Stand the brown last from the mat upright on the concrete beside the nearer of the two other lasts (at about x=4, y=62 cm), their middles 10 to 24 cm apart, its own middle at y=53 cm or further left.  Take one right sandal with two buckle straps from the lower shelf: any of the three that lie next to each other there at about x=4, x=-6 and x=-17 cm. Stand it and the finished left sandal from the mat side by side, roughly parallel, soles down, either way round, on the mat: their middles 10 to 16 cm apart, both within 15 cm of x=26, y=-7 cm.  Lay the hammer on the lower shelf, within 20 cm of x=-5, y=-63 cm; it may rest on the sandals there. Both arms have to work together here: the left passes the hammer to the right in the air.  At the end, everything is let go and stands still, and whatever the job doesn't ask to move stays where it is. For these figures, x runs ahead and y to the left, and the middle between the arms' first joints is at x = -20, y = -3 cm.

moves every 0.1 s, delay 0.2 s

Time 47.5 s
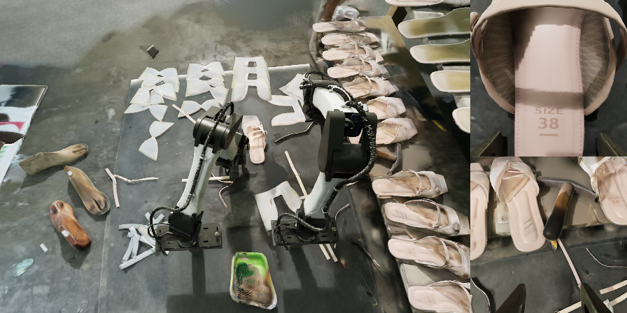C562 R591687368575566494492500400049 L493763389498587549600498508084

L500501497
L500490495
L500479492
L501460486
L502441482
L504433480
L505437474
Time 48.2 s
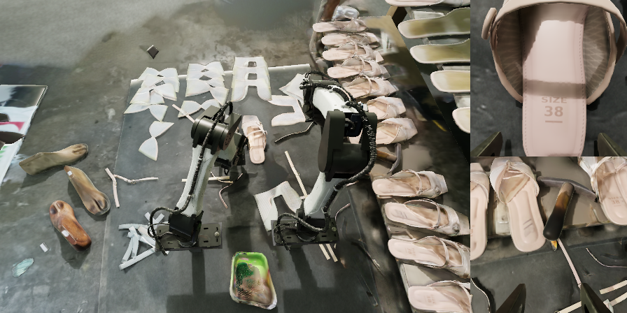C562 R591687368575566494492500400049 L492756386497588548600498509084

L504456468496502502500
L501470466494501503500
L498485473494501503500
L497494479494500503500
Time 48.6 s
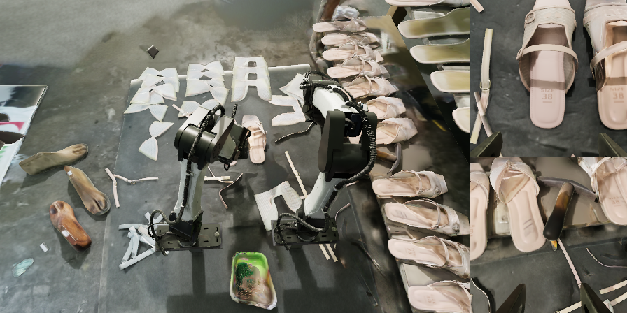C562 R591687368575566494492500400049 L494739384499585552600496508084

L497497485496501502500
L498497487497501502500
L500496489
L500495490
